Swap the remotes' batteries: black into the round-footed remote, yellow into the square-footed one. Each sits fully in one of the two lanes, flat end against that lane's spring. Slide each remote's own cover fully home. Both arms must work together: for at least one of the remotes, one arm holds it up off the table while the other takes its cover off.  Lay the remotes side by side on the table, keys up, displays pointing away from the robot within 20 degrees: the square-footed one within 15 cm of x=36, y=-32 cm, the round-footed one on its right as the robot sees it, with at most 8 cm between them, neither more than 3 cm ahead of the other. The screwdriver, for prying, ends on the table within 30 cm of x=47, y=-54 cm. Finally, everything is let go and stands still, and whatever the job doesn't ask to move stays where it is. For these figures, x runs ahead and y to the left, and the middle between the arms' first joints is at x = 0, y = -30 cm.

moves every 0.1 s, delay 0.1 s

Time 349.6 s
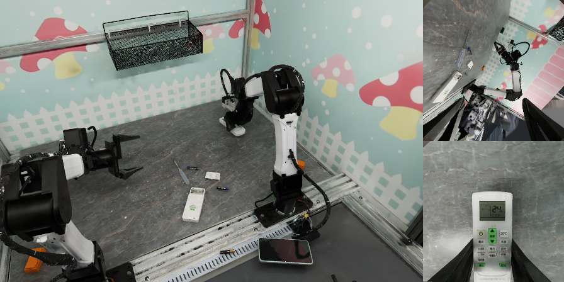C539 R522679496477591535581498558053 L442645416580525554495413548092

R450462483532467516490 L505507503
R449462482532467516490 L503508500
R448461479533467516490 L502509497
R449460477533467517490 L503510496
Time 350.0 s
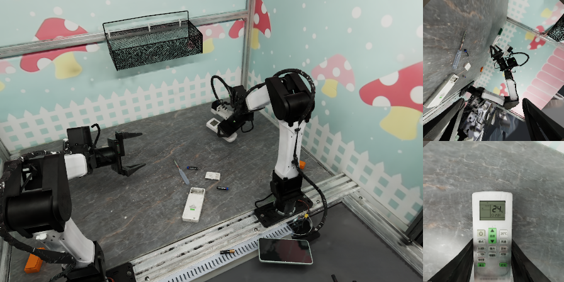C539 R509676484456579542560492580053 L443645419579524556494412547092

R449459476533468517490 L503510496
R449457476534468518490 L503510496
R449456475535469519490 L502508497
R450456473535469520490 L501505498
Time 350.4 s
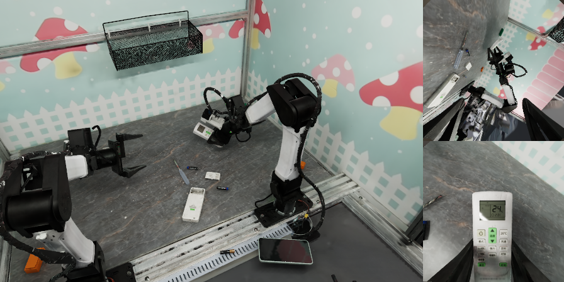C539 R498674474438567541538480590053 L443646418579525555493413548092

R452455471536470521490 L501502499
R452452470537471522490
R453453469537471523490
R453455467536472522490
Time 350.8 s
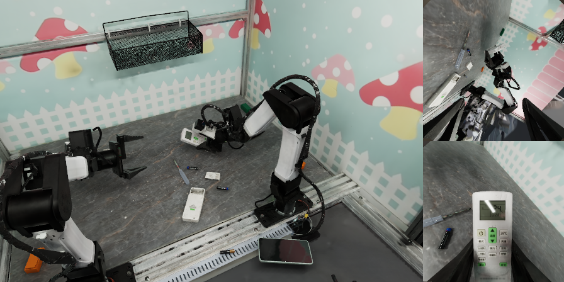C539 R485671461419549533514461591053 L444647418580525555493413549092

R455460466536472522490
R457460463535472522490
R460460464535473522490
R463460463534474522490
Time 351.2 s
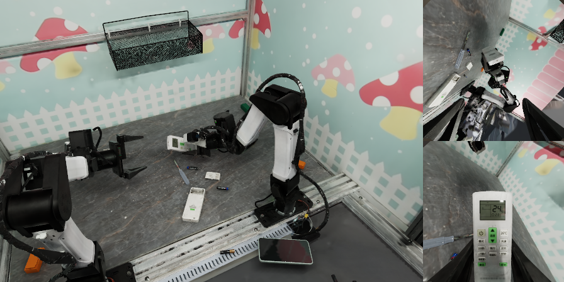C539 R470666448405527516495436577053 L444647418580525555493413549092

R468461467531477521490
R471462473528480520490
R479464482523485517490
R485469488518489515490
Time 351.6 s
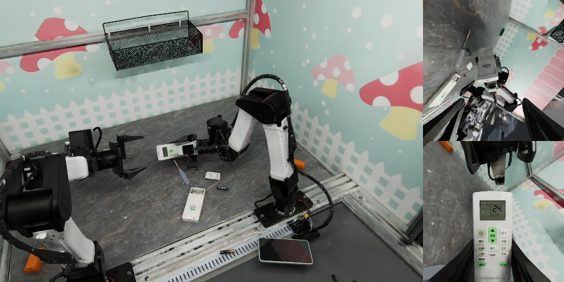C539 R461663437401513498488420558053 L444647418580525555493413549092

R492475494512493511490
R495480498509495509490
R497482500507497508490
R497482501506498507490
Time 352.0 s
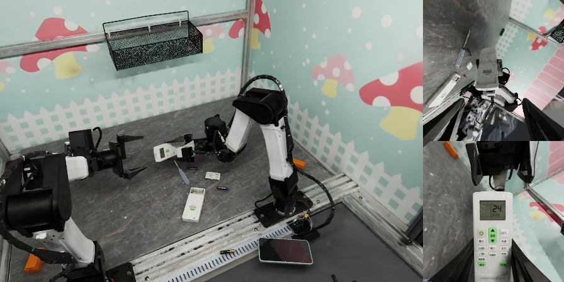C539 R458660435401509493489414551053 L444647418580525555493413549092

R498483502505498507490
R498484502504498507490
R498485502504499506490
R499490501502499504490
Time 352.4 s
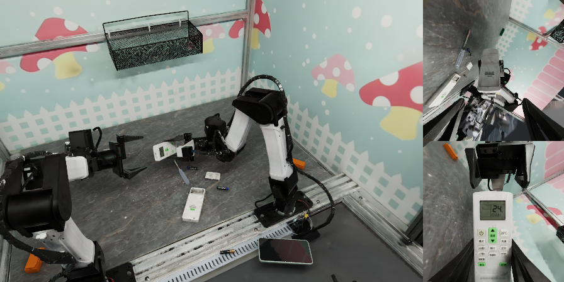C539 R458658435401505491491412548053 L444647418580525555493413549092

R500494501
R501497501
hold
hold
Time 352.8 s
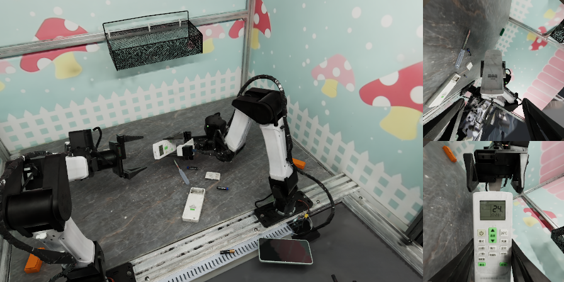C539 R457656434401503490493411545053 L444647418580525555493413549092

hold
hold
L507501502501500500500
L514501505
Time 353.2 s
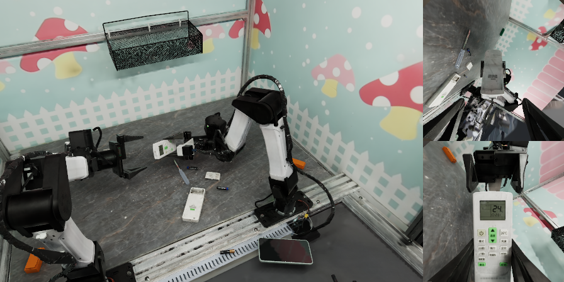C539 R457655434401502490493412546053 L444647418580525555493413549092

L519502508502500500500
L519501511503499500500
L515503513503498500500
L512503515503498499500
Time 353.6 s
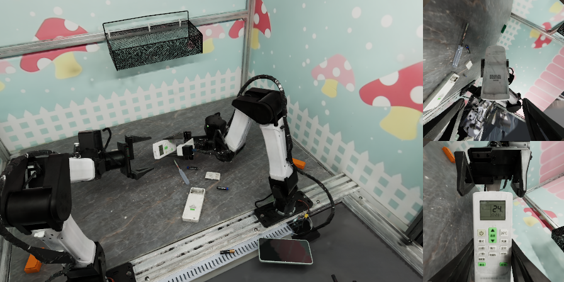C539 R457655434401502490493412546053 L451649418581525553494413549092

L510502516503497500500
L510502515503498500500
L509500513503498500500
L506500512503498500500
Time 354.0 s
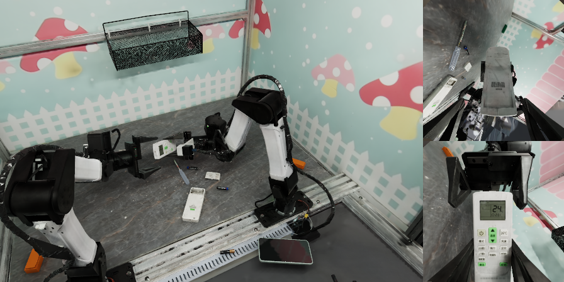C539 R457655434401502490493412546053 L455651421581525554494413549092

L502497510503498500500
L500495507503498500500
L499494506503499500460
L500495505503499500460
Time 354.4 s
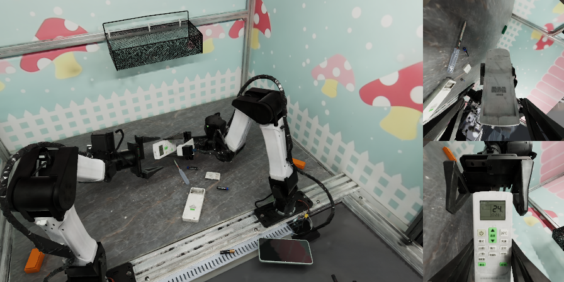C539 R457656434401503490493412547053 L456652423580525555493413549092

L500495505503500500460
R500496502 L500499502500500500460
R500497502 L500499502500500500460
R500497502 L500499502500500500460
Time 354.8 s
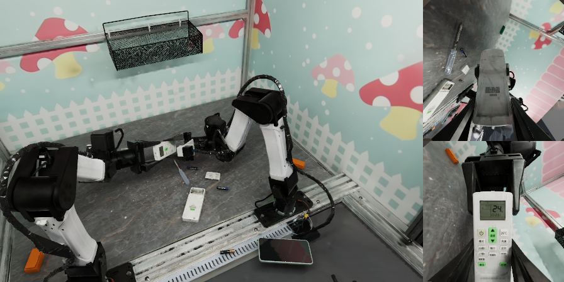C539 R458657434401504489491412547053 L456651423580524556493412547052

R500497502 L500499502500500500460
R500497502 L500499502
R499497502 L500499502
R499497501
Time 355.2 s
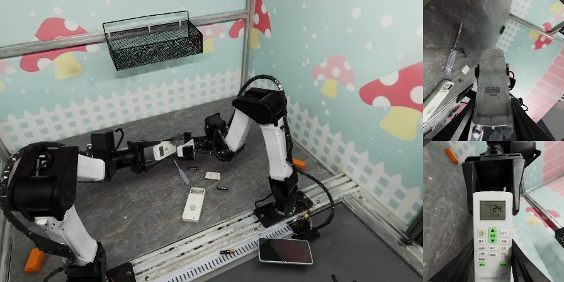C539 R458657434401504489491412547053 L456651424580524556493412547052

R499497501
R499497501
R499497500
R499497500
R499497500
R499497500
R499497500
R499498501
R500498501
R500498501
R500498501
R499498500
hold
R500498500
R500498501
R500498501501501501531
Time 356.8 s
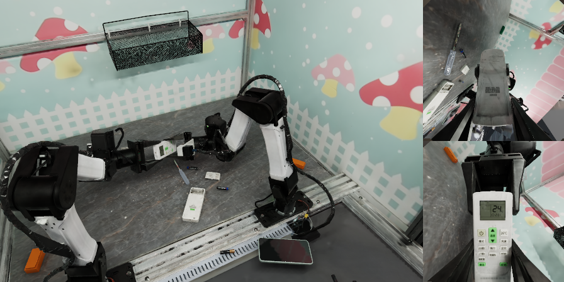C539 R458656434401504490492412547053 L456651424580524556494412547052

R500498500501501501531
R500502499500500499521
R500511496497498495500
R501512496497498495500
